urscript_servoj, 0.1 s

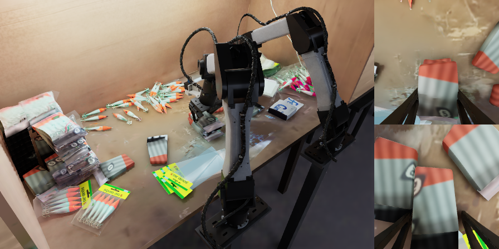R joints -3 128 95 -64 -19 -111, 394 -195 18, -10 33 -94, 96 29 0, 88. L joints -30 109 76 -45 -7 -30, 352 48 57, 25 0 -97, 1 -100 0, 62. Camera -257 588 705, 61 -47 -65, -61 -79 -1
servoj([-0.0517, 2.2263, 1.6494, -1.1106, -0.3302, -1.9343]) # right
rq_move(13) # right
servoj([-0.5274, 1.9016, 1.3243, -0.7791, -0.1298, -0.5271]) # left
rq_move(85) # left

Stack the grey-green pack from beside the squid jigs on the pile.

rq_move(22) # right
rq_move(105) # left
